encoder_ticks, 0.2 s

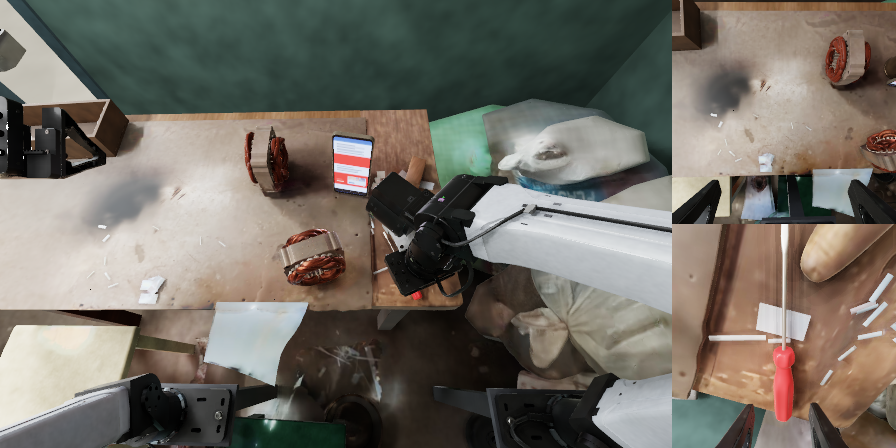R joints 45 102 64 -53 1 22, 216 -95 35, 1 -1 -100, 39 -92 1, 41. L joints 13 78 98 -84 7 12, 277 353 303, 45 -2 -89, -2 -100 1, 95. Camera 62 21 563, 44 4 -90, 1 -100 -4
2563,3203,2779,1448,2054,2300,41,2199,2930,3165,1088,2129,2187,95

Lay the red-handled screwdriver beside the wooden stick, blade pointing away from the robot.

2562,3204,2781,1444,2056,2299,41,2199,2930,3165,1088,2129,2187,95
